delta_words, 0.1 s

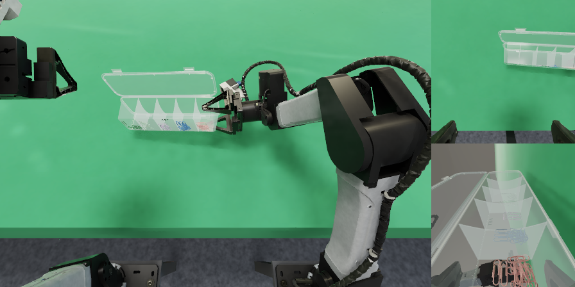R -16 477 333, -99 10 -8, 10 99 2, 81. L -267 246 228, 1 87 49, 100 -2 1, 93. Camera 568, 1 89 46, 100 -1 0

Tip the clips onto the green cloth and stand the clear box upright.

R down 12 away 6 tipnear 6 cw 2 close 11 L right 0
